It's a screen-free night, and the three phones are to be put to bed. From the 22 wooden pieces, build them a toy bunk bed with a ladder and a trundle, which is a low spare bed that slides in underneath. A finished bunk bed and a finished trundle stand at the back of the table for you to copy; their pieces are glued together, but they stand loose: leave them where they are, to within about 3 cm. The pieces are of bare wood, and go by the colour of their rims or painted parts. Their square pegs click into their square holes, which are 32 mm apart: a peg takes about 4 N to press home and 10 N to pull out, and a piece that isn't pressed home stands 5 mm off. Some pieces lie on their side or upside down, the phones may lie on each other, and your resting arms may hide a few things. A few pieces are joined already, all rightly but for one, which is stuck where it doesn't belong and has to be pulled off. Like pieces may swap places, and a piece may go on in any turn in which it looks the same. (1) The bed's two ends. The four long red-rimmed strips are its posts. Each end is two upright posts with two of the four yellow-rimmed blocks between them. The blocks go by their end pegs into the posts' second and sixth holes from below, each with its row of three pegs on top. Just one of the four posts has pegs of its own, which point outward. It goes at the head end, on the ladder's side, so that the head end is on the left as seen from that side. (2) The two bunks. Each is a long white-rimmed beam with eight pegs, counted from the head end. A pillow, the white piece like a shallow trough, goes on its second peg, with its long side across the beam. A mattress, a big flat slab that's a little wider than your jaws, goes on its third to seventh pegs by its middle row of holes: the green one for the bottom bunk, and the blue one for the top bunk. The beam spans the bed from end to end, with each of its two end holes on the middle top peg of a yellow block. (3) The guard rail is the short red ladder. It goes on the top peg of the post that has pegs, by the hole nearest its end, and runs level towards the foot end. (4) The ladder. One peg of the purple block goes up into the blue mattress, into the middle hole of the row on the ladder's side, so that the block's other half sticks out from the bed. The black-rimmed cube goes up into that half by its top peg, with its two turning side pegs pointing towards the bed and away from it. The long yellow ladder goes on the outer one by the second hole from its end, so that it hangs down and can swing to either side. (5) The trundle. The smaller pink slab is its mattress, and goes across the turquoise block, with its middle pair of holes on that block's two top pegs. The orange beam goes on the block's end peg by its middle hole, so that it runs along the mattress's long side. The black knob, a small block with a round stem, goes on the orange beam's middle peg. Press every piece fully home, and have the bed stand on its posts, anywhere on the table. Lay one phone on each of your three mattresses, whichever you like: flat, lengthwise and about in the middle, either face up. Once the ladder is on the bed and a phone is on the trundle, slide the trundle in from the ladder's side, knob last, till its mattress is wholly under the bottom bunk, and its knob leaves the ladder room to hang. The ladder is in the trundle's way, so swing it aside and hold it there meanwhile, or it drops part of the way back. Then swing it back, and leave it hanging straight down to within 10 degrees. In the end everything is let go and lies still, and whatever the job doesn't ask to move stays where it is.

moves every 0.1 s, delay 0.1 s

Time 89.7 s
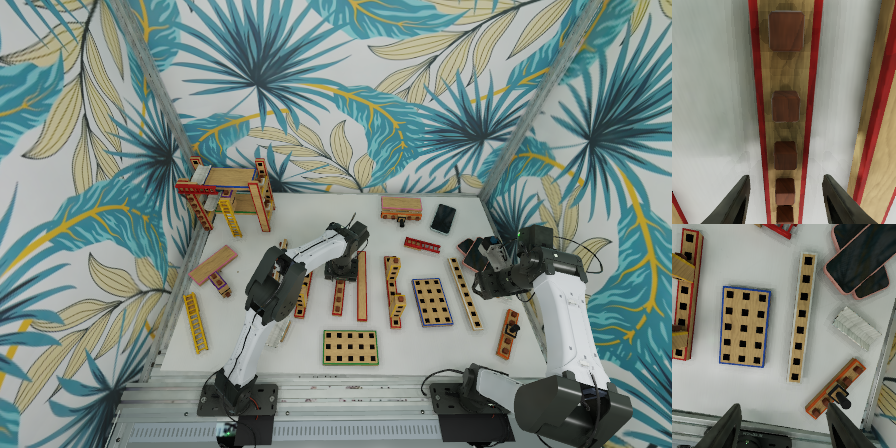C551 R605678336496595530599499517064 L510720364500600502599501487053

L499511496497500501500
L499510496497500501500
L499510496497500501460
L499509497498500501460
L500505498499500500464
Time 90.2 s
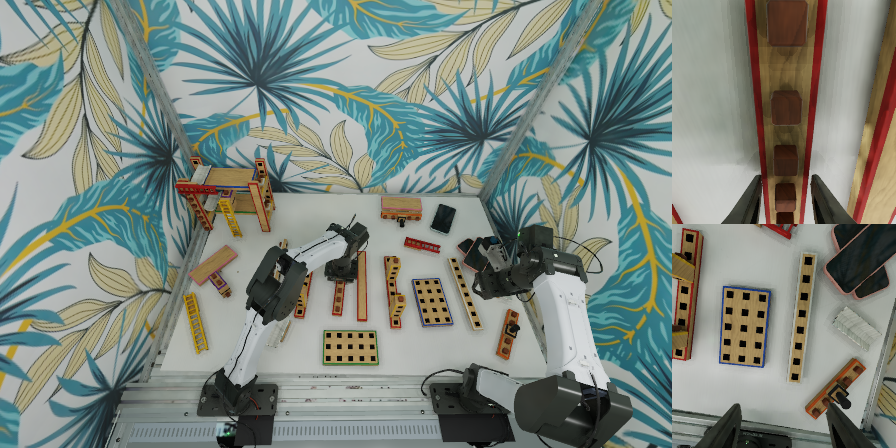C551 R605678336496595530599499517064 L510722363499600501599501487031

L500504498499500500470
L500504499499500500470
L500504499499500500470
L499504499
L499504499
L499504499
L499504499
L499504499
L499504499
L499504499
L499504499
L499504499
L499504499
L499504499
L499504499
L499504499
L496496494497500502490
L494487490495500504490
L494478490495501504490
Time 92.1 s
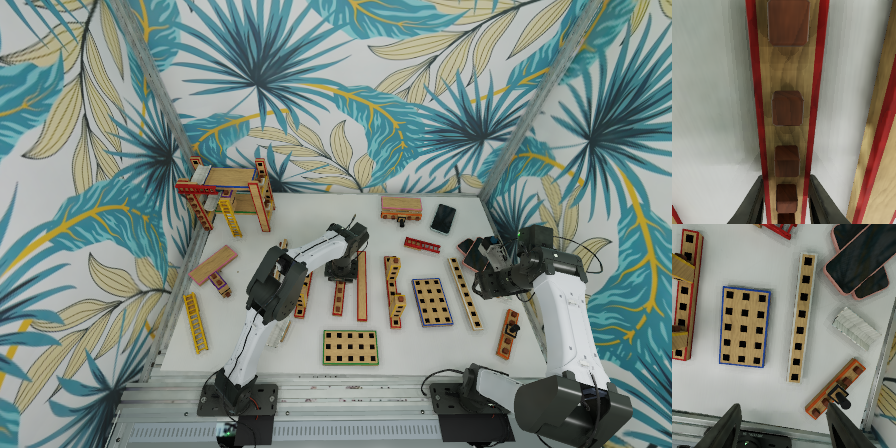C551 R605678336496595530599499517064 L509722363499600501599501487031

L495468490495502504490
L491459491496503503490
L488454495497504502490
L478444499499504501490
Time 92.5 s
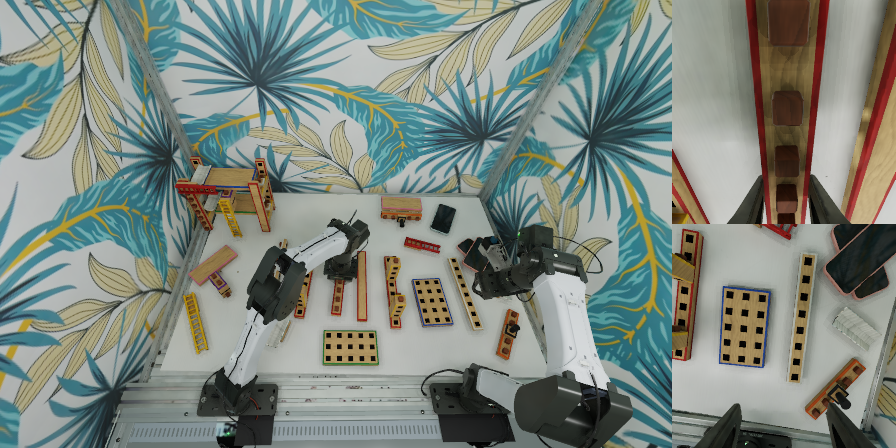C551 R605678336496595530599499517064 L508716361496600495599503486031

L469433503501504499490
L458425505503502498490
L452418504505501497490
L455422500506501496490
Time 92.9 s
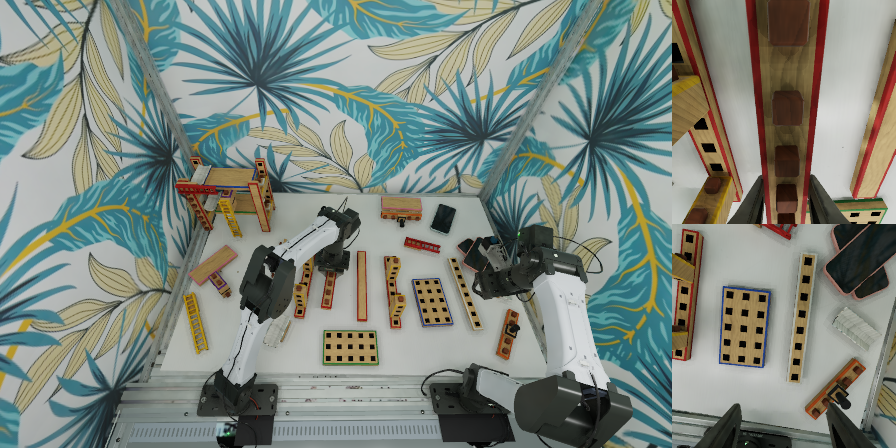C551 R605678336496595530599499517064 L498703363496600494599503486031

L460431497506502497490
L468444493505503497490
L473453492505503498490
L479460496507502497490
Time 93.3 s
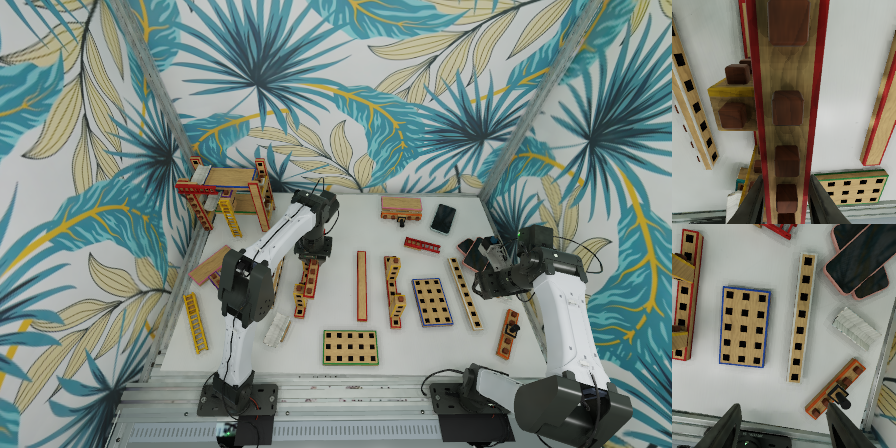C551 R605678336496595530599499517064 L487691364498600496599502488031

L482464500509502496490
L485476501508501497490
L487487500508501497490
L492498495505501499490
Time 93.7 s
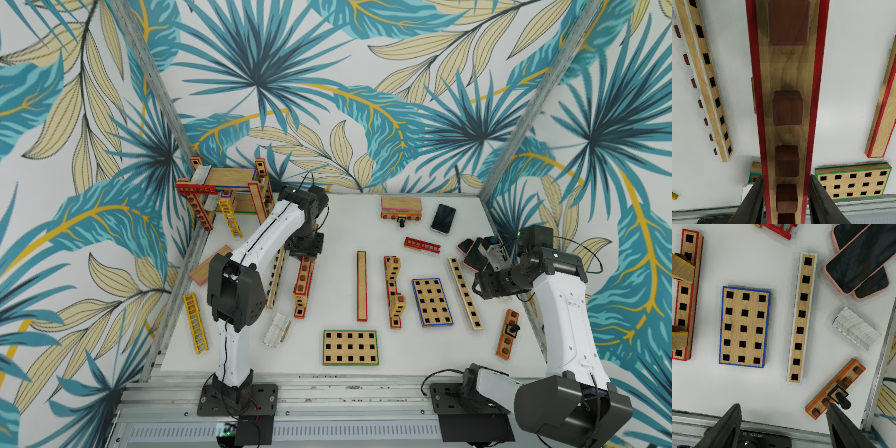C551 R605678336496595530599499517064 L482688364499600499599501488031

L495503491502502499490
L499495495504502499490
L499492497503502499490
L499491497
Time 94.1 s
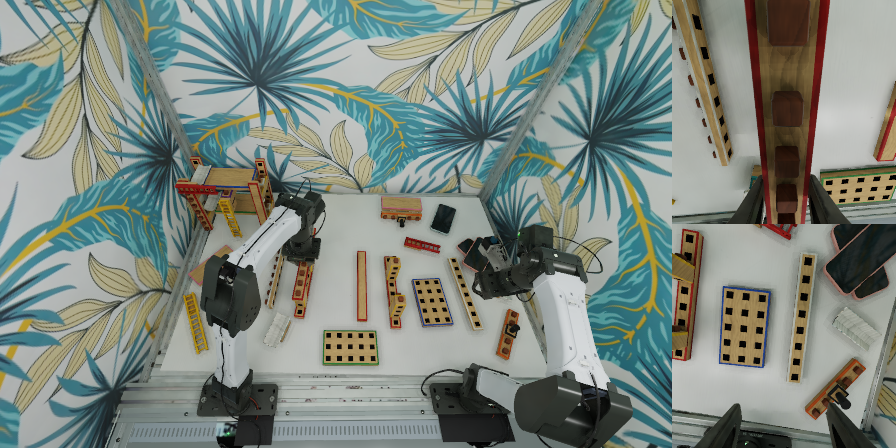C551 R605678336496595530599499517064 L481691362499600500599500488031

L498491497
L499491497
L499491497
L499491497
L498491497
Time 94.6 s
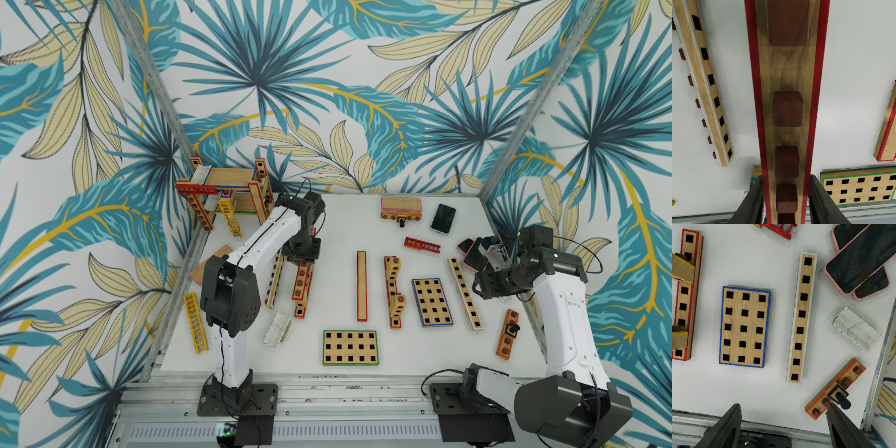C551 R605678336496595530599499517064 L481691362499600500599500487031

L498491497
L499492498
L500494499
L500497501
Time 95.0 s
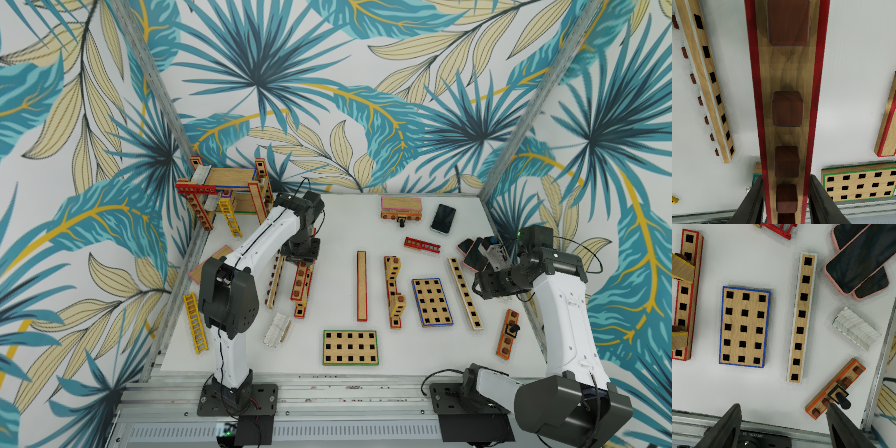C551 R605678336496595530599499517064 L480689361500600500599500486031

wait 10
L499502503
L497504503500500501490
L497505503
L497505503
L497505503
L497505503
L497505503
L497505503
L498505502
L498505501
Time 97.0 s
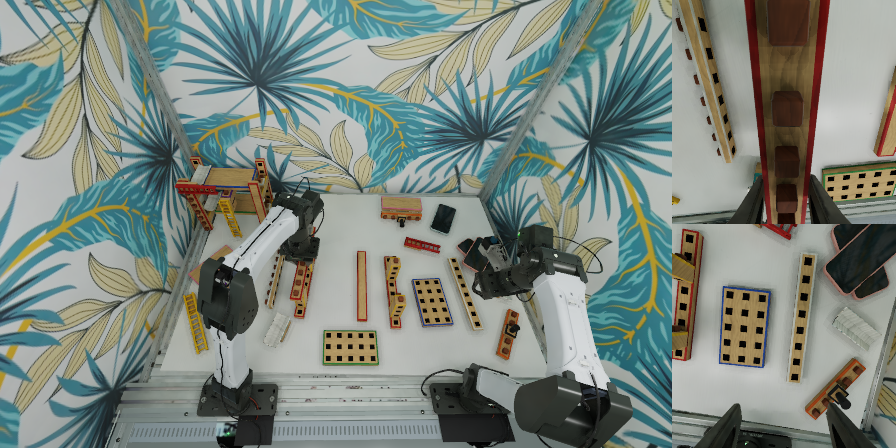C551 R605678336496595530599499517064 L480689362500600501599500486031

L499505500
L499505499
L499505499
L499504498
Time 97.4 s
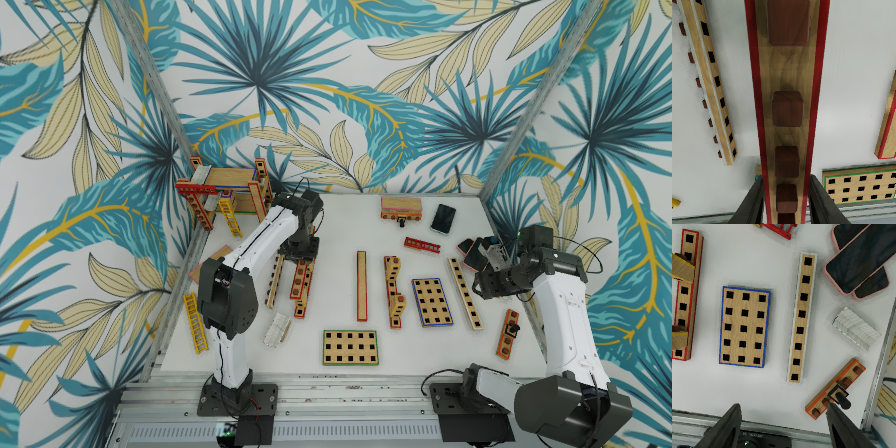C551 R605678336496595530599499517064 L480689363500600502599501486031

L500503499
hold
hold
hold
